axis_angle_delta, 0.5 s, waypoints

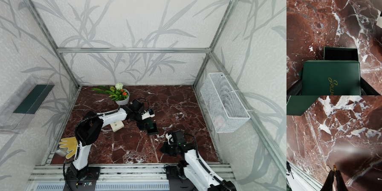R 129 -188 22, 17 55 -82, -15 -80 -58, 7. L 307 -97 61, -3 -66 -75, -97 -16 19, 85. Camera -115 -59 905, 63 -1 -77, -1 -100 0

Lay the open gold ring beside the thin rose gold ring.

right position: 0.0 0.1 -0.1; rotation: 0.53 -0.71 0.46 0.8; gripper: 1.7
left position: -0.2 -0.3 -0.1; rotation: -0.70 0.64 -0.32 0.9; gripper: 8.2
